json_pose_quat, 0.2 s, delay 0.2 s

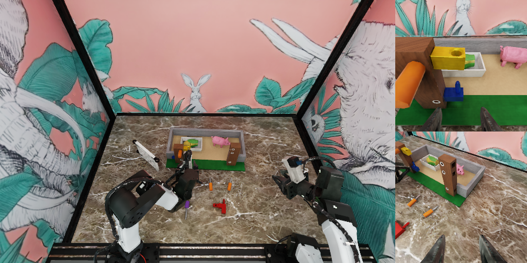R 245 -258 192, 73 45 -51, 52 -85 0, 42. L 366 100 79, 95 -5 -30, -4 -100 2, 46. Camera -106 61 884, 64 0 -77, 1 -100 1
{"right": {"position": [0.245, -0.258, 0.192], "rotation": [0.135, -0.836, -0.235, -0.477], "gripper": 0.042}, "left": {"position": [0.366, 0.100, 0.079], "rotation": [0.021, 0.806, -0.013, 0.591], "gripper": 0.046}}

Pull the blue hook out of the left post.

{"right": {"rotation": [0.135, -0.837, -0.234, -0.476]}, "left": {"position": [0.370, 0.104, 0.077], "rotation": [0.014, 0.806, -0.021, 0.591], "gripper": 0.047}}
